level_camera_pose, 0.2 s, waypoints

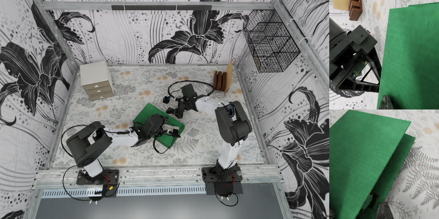R 33 877 492, -73 68 8, 12 1 99, 0. L 23 853 436, 52 50 69, -18 86 -48, 0. Camera 936, 1 87 50, 100 -2 0
R508719373427568508512501599000 L506713359552550569482586452000

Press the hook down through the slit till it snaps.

R508718374427567509512500599000
